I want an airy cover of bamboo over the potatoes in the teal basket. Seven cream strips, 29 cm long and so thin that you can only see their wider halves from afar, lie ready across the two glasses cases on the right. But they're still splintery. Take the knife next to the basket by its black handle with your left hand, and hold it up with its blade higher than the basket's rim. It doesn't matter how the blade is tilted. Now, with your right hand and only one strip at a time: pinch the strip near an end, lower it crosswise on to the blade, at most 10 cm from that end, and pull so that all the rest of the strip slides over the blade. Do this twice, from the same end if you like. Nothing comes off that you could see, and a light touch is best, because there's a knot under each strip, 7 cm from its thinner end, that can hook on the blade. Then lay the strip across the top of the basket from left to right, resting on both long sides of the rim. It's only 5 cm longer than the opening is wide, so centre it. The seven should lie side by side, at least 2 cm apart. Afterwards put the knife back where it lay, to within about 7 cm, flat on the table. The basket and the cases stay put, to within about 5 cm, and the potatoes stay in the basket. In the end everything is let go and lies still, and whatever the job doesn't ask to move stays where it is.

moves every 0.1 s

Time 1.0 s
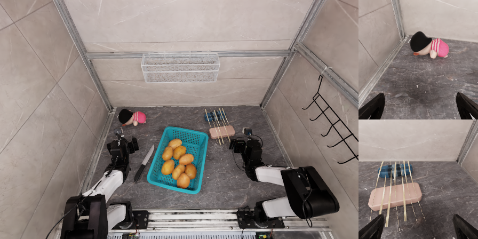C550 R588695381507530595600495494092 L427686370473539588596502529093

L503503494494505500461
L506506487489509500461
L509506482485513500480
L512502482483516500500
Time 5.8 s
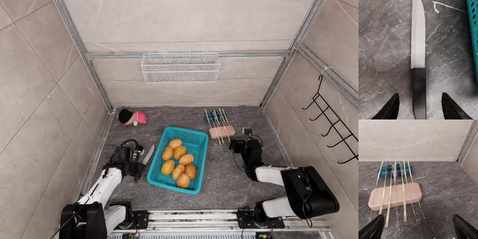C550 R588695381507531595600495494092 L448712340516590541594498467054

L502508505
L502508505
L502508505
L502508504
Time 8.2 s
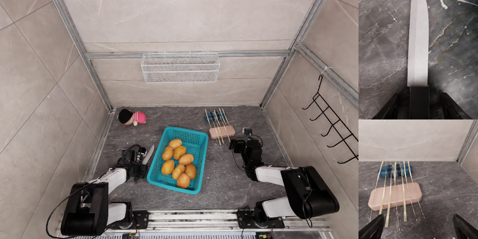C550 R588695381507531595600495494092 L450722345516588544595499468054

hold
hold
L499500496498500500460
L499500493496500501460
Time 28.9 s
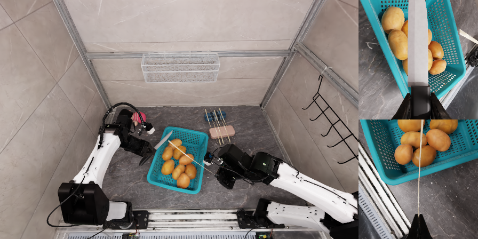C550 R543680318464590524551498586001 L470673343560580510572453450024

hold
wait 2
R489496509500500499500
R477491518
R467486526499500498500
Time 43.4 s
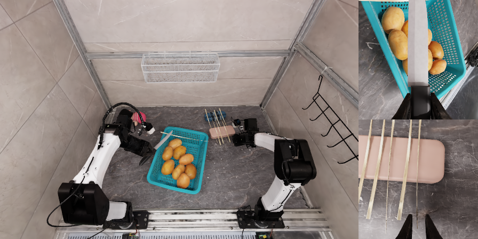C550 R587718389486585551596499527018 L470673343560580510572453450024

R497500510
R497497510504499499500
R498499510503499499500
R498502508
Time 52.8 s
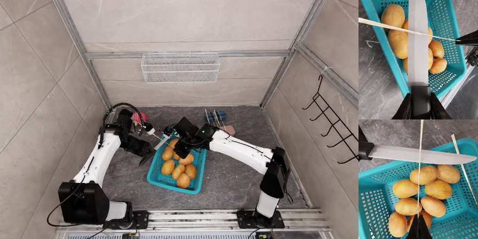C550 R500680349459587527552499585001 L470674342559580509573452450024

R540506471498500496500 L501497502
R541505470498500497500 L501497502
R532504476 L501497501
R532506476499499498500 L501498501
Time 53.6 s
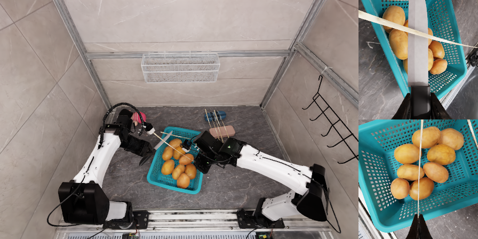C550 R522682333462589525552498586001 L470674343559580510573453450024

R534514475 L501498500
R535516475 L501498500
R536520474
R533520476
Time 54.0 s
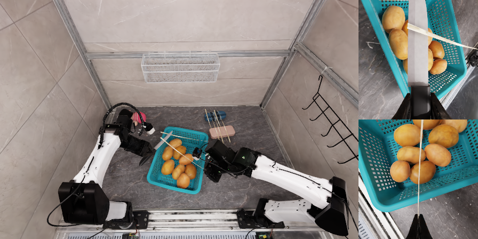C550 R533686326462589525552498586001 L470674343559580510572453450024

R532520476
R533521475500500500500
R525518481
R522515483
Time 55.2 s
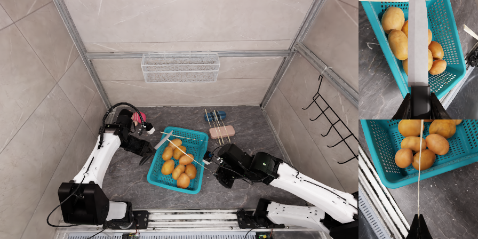C550 R542679319462589525552498586001 L470673343560580510572453450024

R507505497498500497500
R504503498
R503502499
R502502499
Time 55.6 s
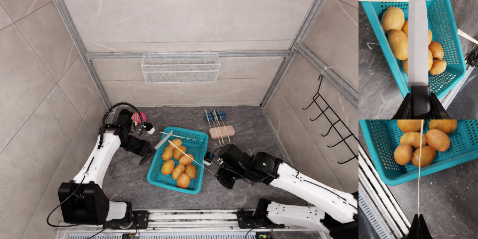C550 R543680318464590524552498586001 L470673343560580510572453450024

R502501500
hold
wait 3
R489496509
R478492518500500499500
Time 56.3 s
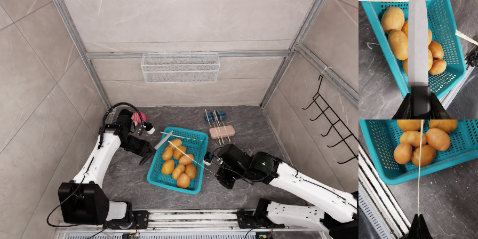C550 R542680319464590523552498586001 L470673343560580510572453450024

R468487525500500499500
R473488521
R473490521500500500500
R470488523
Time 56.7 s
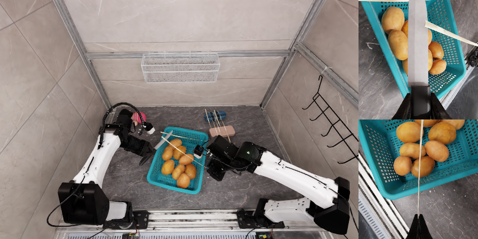C550 R533677325467592522551498586001 L470673343560580510572453450024

R464489528
R473495521
R473496521
R469494523
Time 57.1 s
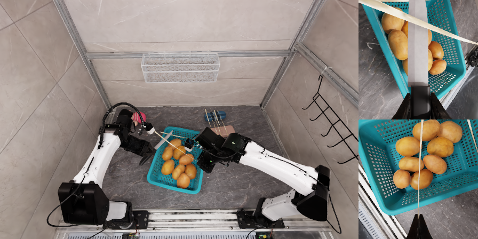C550 R524676332467592522552498586001 L470673343560580510572453450024

R462494529
R471498523
R472500522
R470499523
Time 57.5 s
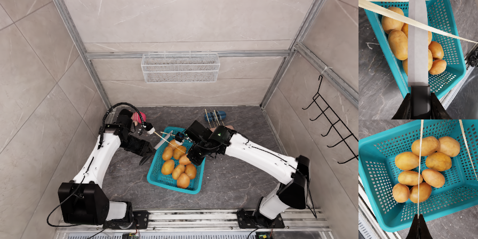C550 R514675339467592522552498586001 L470673343560580510572453450024

R463499528501500502500
R472502521
R473504520501500501500
R471502522501500503500
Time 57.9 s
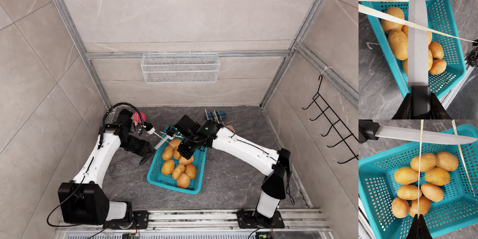C550 R504675347465591523552498586001 L470673343560580510572453450024

R464501527502500504500
R472503521
R483508512500499500500
R494511504
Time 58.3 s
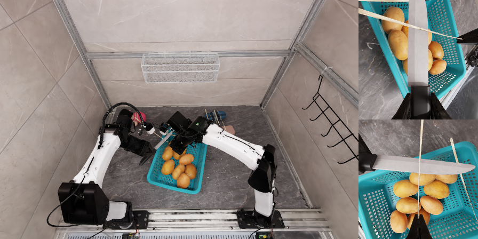C550 R496676352464590524552498586001 L470673343560580510572453450024

R499513500498499498500
R501516499498500497500
R502519498497500496500
R503520497497500496500
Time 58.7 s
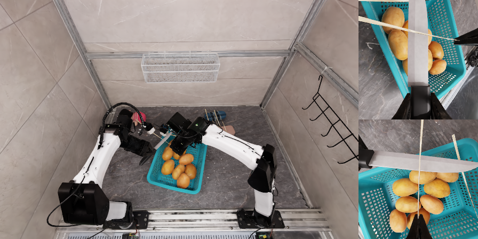C550 R497678352466591523551498586001 L470673343560580510572453450024

R509517493497500496500
R515517489497500495500
R524513482496500495500
R533511475496500493500
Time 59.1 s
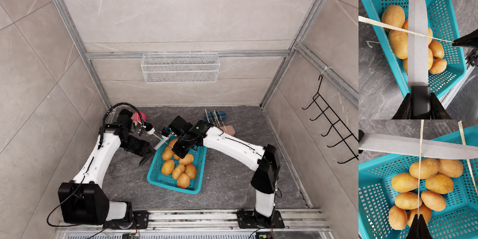C550 R501682348468593521551498586001 L470674343559580510573453450024

R539509471496500493500
R540507470496500494500
R532505476497500496500
R531505476498500496500
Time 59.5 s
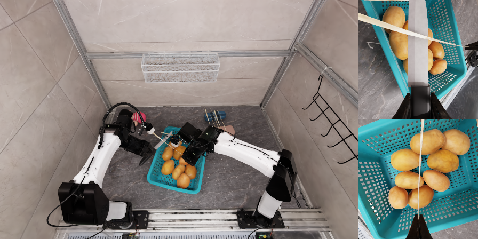C550 R513684340473595517551499586001 L470673343559580511573453450024

R532506475498500497500
R533507474498500496500
R534507474499500497500
R534509474499500497500
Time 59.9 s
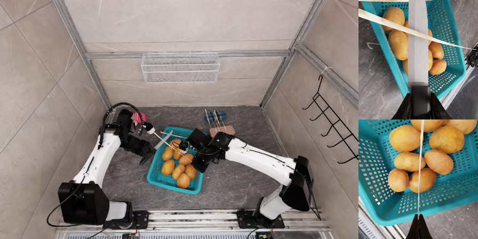C550 R524686332477596515551499586001 L470673343559580511572453450024

R533510475499501497500
R532511476499501497500
R532513475499501497500
R529514477499501497500
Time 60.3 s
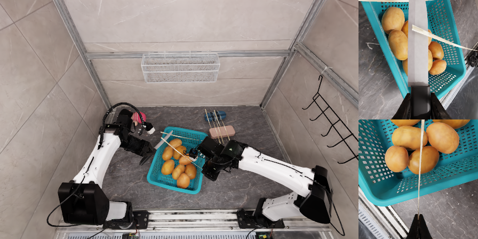C550 R535689325479597514551499586001 L470673343560580511572453450024

R530513476
R531513475
R525511479
R521505489497500495500
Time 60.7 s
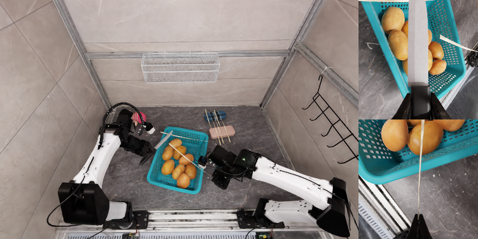C550 R544692318479597514551498586001 L470673343560580511572453450024

R519501498495500491500
R525500511492500488500
R529497522492500488500
R527497523493499489500
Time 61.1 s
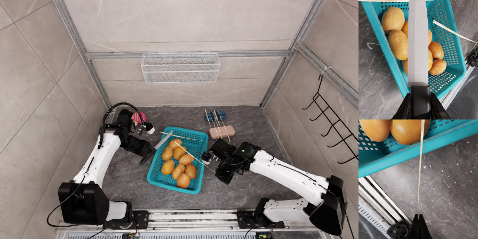C550 R551691324489599510554498584001 L470673343560580511572453450024

R513499524495492492500
R499500527497487494500
R490501533499485496500
R487501537500484498500
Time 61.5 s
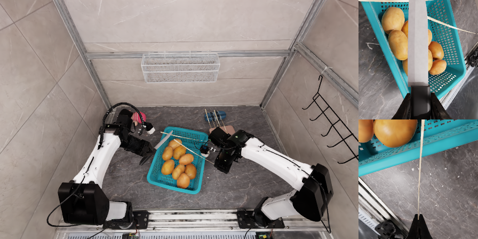C550 R551691334494600506547497588001 L470673343560580511572453450024

R486501539500484498500
R485500539501485499500
R484501539501485499500
R485502539501484499500
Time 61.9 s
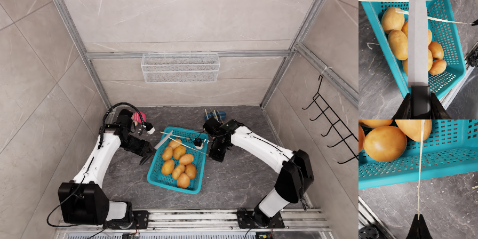C550 R546691348494600507534496594001 L470673343560580511572453450024

R486502538501485499500
R487503535500485498500
R489504530499487498500
R491505524498488498500
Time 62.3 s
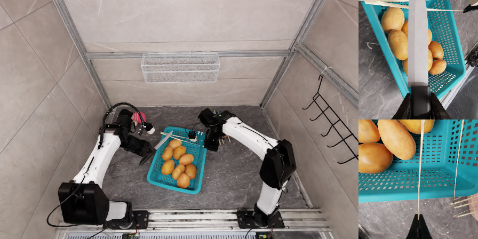C550 R540691361493599509522493597001 L470673343560580510572453450024

R495506518498490497500
R497505511497492497500
R499508505497494497500
R501512501497496496500
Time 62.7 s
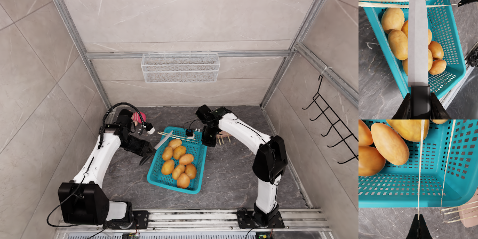C550 R538691366493599509515492599001 L470673343560580510572453450024

R503514499496498495500
R502515500496499495500
R501516501497499495500
R501515501497499496500
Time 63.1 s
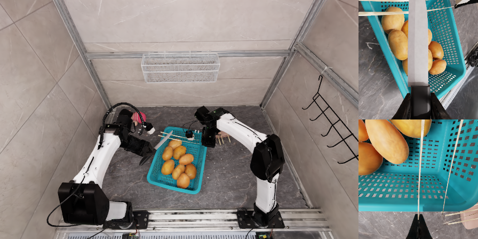C550 R538695367496600507514493599001 L470673343560580510572453450024

R500512501498499497500
R499510500498499497500
R499508500
R499507500
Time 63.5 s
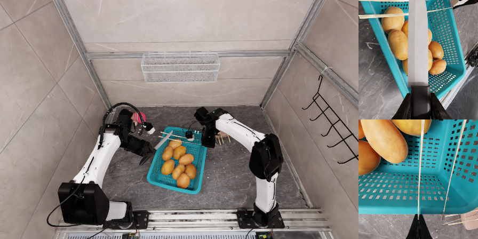C550 R539696367498600507514494599001 L470673343560580510572453450024

R500506500
R499505500
R499504499
R500502499
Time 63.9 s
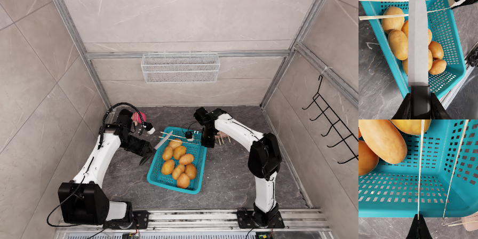C550 R539697368498600506513494599001 L470673343560580510572453450024

R501501498
R501500498
R501500498
R500500498
hold
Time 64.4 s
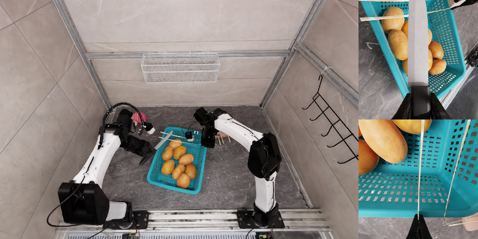C550 R539697367499600506513494599001 L470673343560580510572453450024

hold
hold
R500500500500500500518
R500500500500500500518
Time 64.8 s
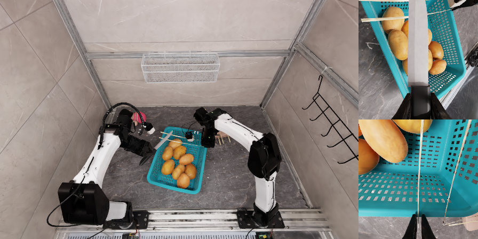C550 R539697367499600506513495599012 L470673343560580510572453450024

R499500500500500500511
hold
hold
hold
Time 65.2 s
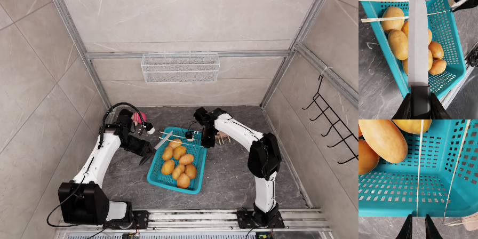C550 R539697367499600506513495599018 L470673343560580510572453450024

R500483500501500504500
R501465500501500508500
R508464504504507511500
R516470506505513512500
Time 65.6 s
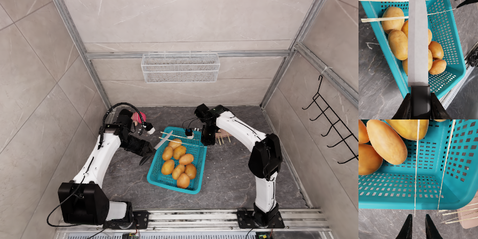C550 R539691368494600507515494599018 L470673343560580510572453450024

R526481508506520512500
R527490512507523512500
R525495515509525513500
R523496518510526514500
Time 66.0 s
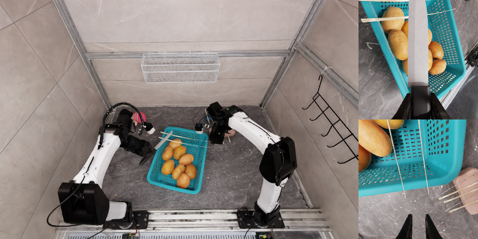C550 R549691369490599512536492593018 L470673343560580510572453450024

R523493520512526514500
R522491523512526514500
R522491523513526514500
R523492523513527514500
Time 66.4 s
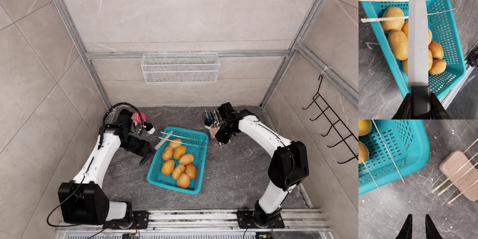C550 R558692373486596523559490580018 L470673343560580510572453450024

R524492522513527514500
R524491524513527514500
R524490524514526514500
R524490524514526514500
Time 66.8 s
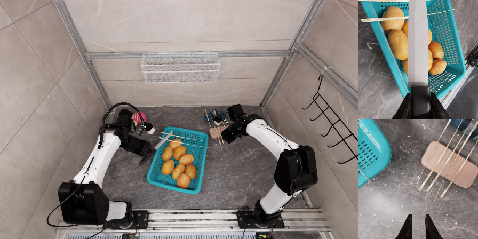C550 R566693377485593533578491562018 L470673343560580510572453450024

R525491524514526513500
R525491525514527513500
R524496526514526513500
R524501525514526512500
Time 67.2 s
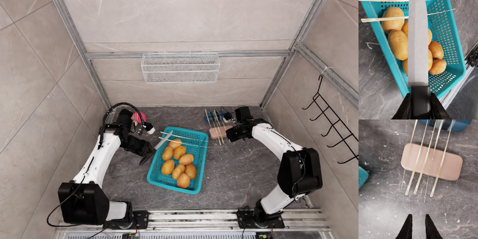C550 R574696381486589543592495540018 L470673343560580510572453450024

R521511526513522509500
R517515526512519506500
R513515526511514504500
R511517524509512503500
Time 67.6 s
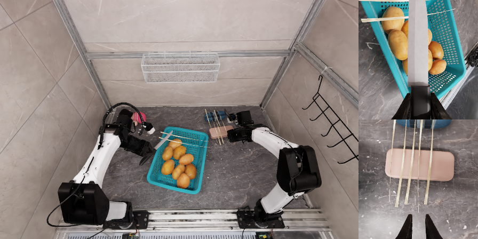C550 R577703386489587548597498525018 L470673343560580510572453450024

R511516520507510502500
R511513518507509501500
R510510516507507501500
R510508513506507501500
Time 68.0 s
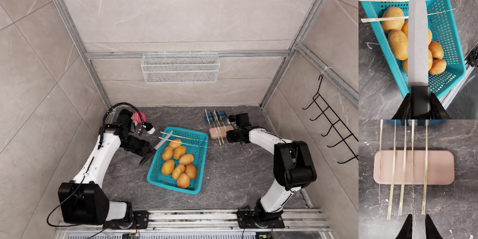C550 R578709389491586550598498520018 L470673343560580510572453450024

R509507512506506501500
R509506511506506501500
R509506510505505501500
R509506509505505501500
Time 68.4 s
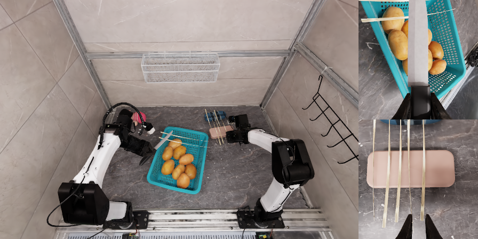C550 R578712390492586551598498518018 L470673343560580510572453450024

R508505509505505501500
R508503507505505501500
R507501506504504500500
R507499506504504500500
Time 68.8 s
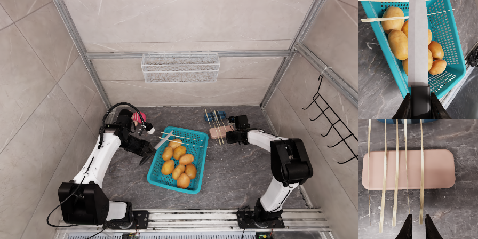C550 R579713391493585551599498517018 L470673343560580510572453450024

R507498506504504500500
R506498506504504501500
R506498506504503501500
R505498505504503501500
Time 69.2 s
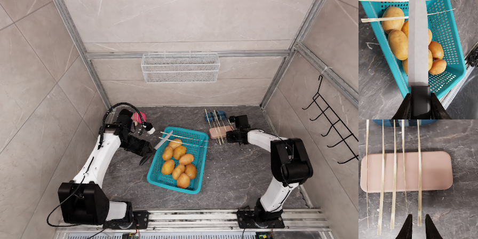C550 R580713391494585553599498515018 L470673343560580510572453450024

R504499503503502500500
R502499502
R501498501
R500498500
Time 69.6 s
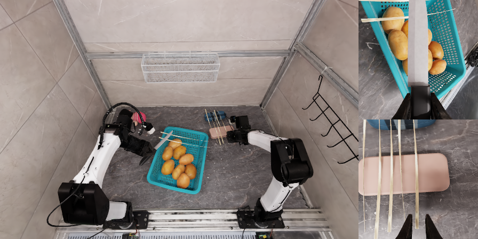C550 R580713392494583555599498513018 L470673343560580510572453450024

hold
hold
hold
R500498500
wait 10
R500504501
R499510503
R499514504
R500514504
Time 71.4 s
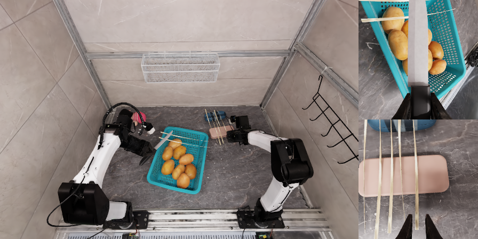C550 R580713393494583556599498513018 L470673343560580510572453450024

R500518502
R500520500
R500522500
R500522500
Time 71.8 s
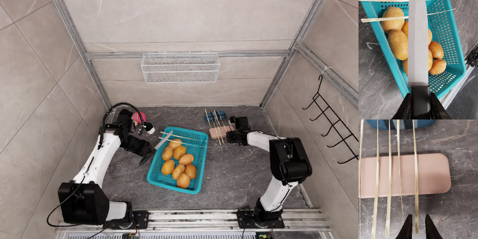C550 R580715393494583556599498513018 L470673343560580510572453450024

R500521501
R500518501
R500515501
R500513501
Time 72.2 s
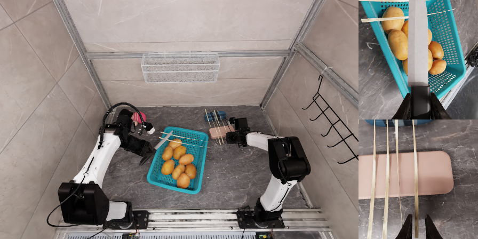C550 R580717393494583556599498513018 L470673343560580510572453450024

R500513500
R500513499
R500513499
R500512499
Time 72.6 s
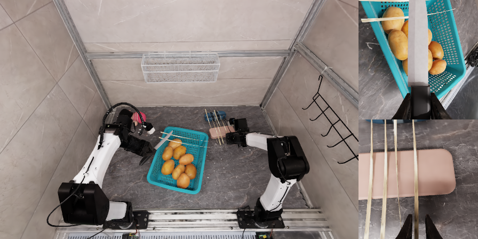C550 R580719393495583555599498513018 L470673343560580510572453450024

R499507499
R499502501
hold
hold
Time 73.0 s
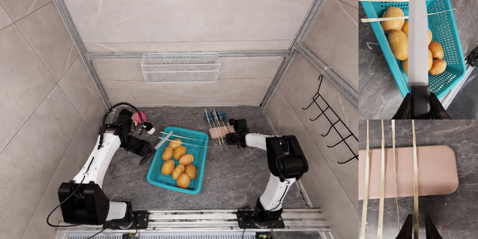C550 R580720393495583555599498513018 L470673343560580510572453450024

hold
R499500500500501500482
R499500500500501500482
R500500500500501500495
